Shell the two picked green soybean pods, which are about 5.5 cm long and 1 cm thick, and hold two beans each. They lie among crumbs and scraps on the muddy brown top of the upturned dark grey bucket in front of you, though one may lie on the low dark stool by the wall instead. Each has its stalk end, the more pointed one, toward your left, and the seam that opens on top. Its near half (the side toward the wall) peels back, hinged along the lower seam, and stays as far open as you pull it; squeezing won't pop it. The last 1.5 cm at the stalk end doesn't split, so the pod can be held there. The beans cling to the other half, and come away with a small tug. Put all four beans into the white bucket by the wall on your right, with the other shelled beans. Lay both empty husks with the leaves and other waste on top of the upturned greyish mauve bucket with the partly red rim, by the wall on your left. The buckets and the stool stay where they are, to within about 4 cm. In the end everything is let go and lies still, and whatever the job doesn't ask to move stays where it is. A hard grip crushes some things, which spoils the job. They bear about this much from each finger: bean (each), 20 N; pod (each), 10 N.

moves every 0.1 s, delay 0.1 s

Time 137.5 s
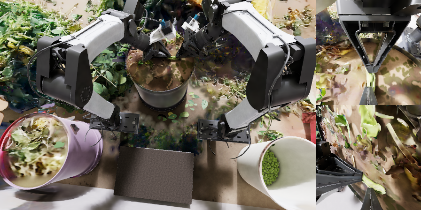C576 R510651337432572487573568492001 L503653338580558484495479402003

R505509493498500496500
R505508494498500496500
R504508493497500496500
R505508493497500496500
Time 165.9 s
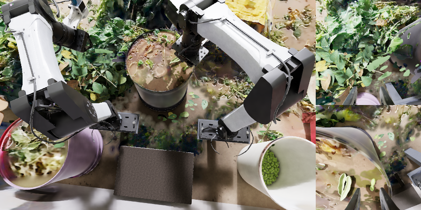C576 R519649329501600498572498431031 L428640346515593534593499463036

R501501501500503500500
hold
hold
hold
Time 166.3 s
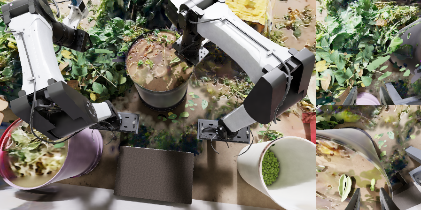C576 R519649329501600498570498428031 L428640346515593534593499463036

hold
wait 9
R502502499499503500489
R504504499499507500489
R505506499499508500494
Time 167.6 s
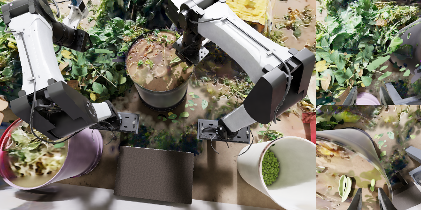C576 R520649329501600498569498427023 L428640346515593534593499463036

R505508498500508500500
R503508498500506500500
R501507499501504500500
R500506500
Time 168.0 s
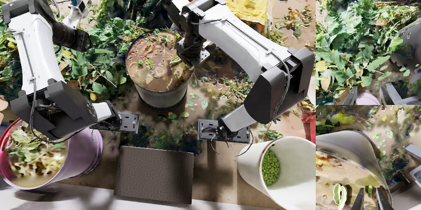C576 R521652329502600496564496424020 L428640346515593534593499463036

R500507500
R500505500
hold
hold
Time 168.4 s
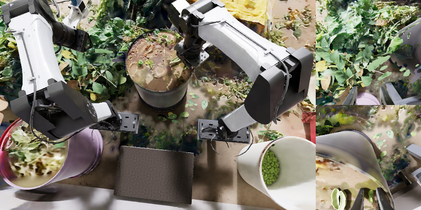C576 R521654329501600497564497423020 L428640346515593534593499463036

hold
R500501500501501500486
R500501500500501500486
R501501499500501500494
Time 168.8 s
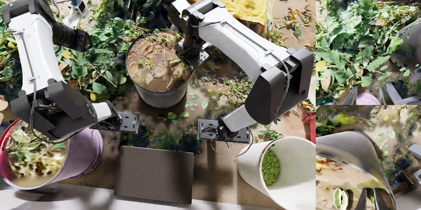C576 R521654329500600499563499423009 L428640346515593534593499463036

R502501497
R502501497
R502501497
R502494497
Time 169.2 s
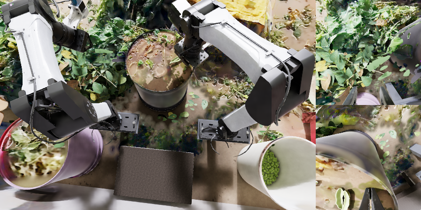C576 R520654330500600500563500422005 L428640346515593534593499463036

R502488497
R502481497
R500475501
R498480503
R499488502
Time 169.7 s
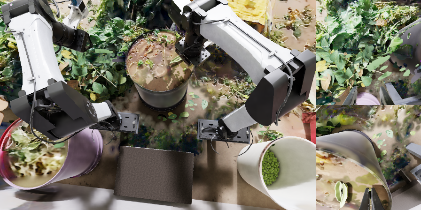C576 R521650329501600498563498422005 L428640346515593534593499463036

R499494502
R498495503
R498495504
R497495505
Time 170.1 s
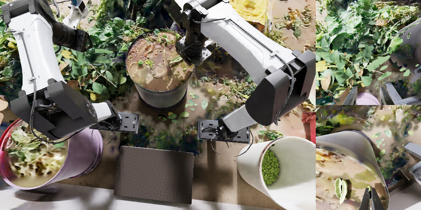C576 R522649328501600497563497422005 L428640346515593534593499463036

R497495505
R498497504
hold
hold
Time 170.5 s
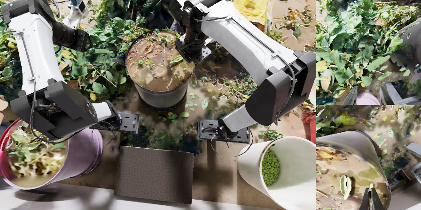C576 R521647329500600499563499422005 L428640346515593534593499463036

hold
R514499504500501500500
R529496508502503500500
R529496507502503500500
R532494505503502501500
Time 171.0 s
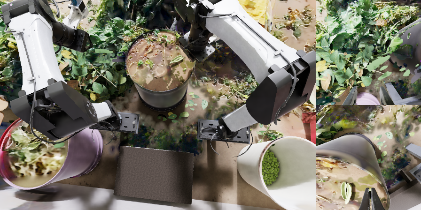C576 R526647332500600499559499419005 L428640346515593534593499463036

R535493503503501501500
R528495501
R532495500503500500500
R534496498503500500500
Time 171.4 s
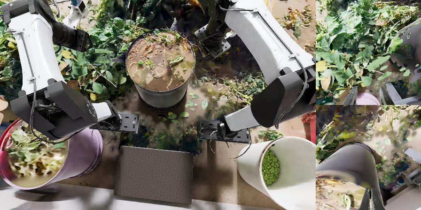C576 R536645334499600502554502416005 L428640346515593534593499463036

R527497497
R531496497504501499500
R533498496504501499500
R527499496503500499500
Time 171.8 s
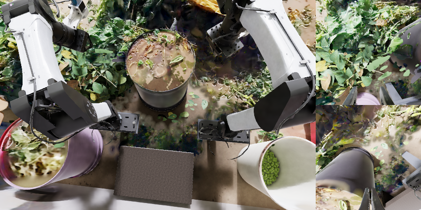C576 R546644334499600503551503414005 L428640346515593534593499463036

R531498497504501499500
R532498497505500498500
R538498494506502498500
R541497494506502498500
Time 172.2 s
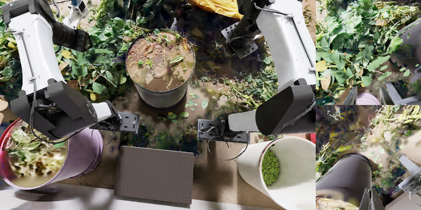C576 R557643332500600505546505411005 L428640346515593534593499463036

R539498493505501498500
R539499493504501498500
R538501491503501497500 L513501498499503501500
R537500490502501497500 L525502497499506501500
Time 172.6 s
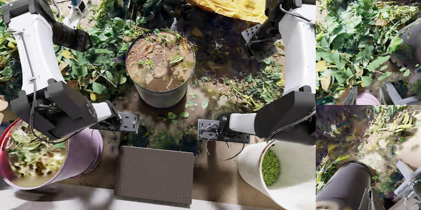C576 R571642330502600508539507408005 L428640346515593534593499463036

R537500489502500497500 L535503495498507502500
R537500487502501497500 L536503494498506503500
R537500485502501497500 L532502494498505504500
R535500483502501497500 L530503494498504504500
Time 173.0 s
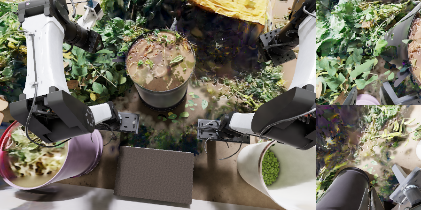C576 R583642325504600508533506406005 L440641345518593531588499452036

R534500481501501497500 L528503495498503504500
R533500479501501497500 L528503495498503504500
R531500477501500497500 L527502496498503504500
R530500476501500497500 L527503496498503504500
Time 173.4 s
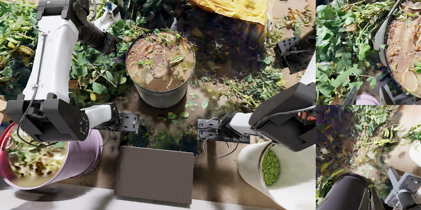C576 R595642318505600507526505404005 L452642343518595526583499444036

R528501474500500497500 L528504496498503504500
R527501473500501497500 L529504496498503504500
R526500471500501497500 L530505498498503504500
R525500469500501497500 L530505499498503504500
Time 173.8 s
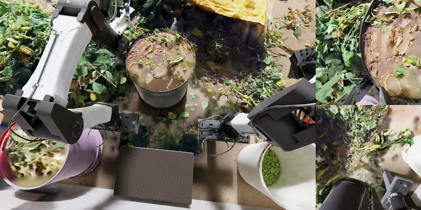C576 R605642309507600505520504402005 L463643341518596522577500437036

R523500468500501497500 L532504501499503504500
R521501467500501497500 L535502502500504504500
R518500466499501497500 L538499504501505504500
R516500466499500497500 L540498505501505503500
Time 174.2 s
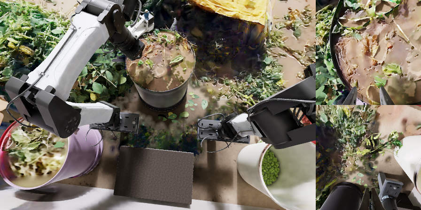C576 R613642297508600504513503401005 L475646338517597515571499430036

R510501478500498497500 L527497506502502502500
R508501478500499497500 L527498505501502502500
R508501476499499497500 L531499503501503503500
R507501477500500497500 L530499504501503503500
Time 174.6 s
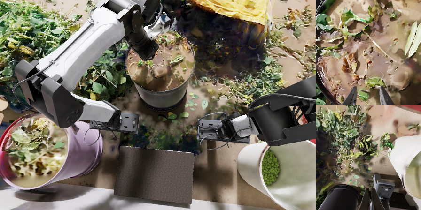C576 R617642288508600502509501400005 L486646337516598513566499425036

R507501475500500497500 L535501501500505503500
R505501475500500498500 L535500501500505503500
R505501477500500498500 L533499503500505503500
R503502475500500499500 L536501500499506503500
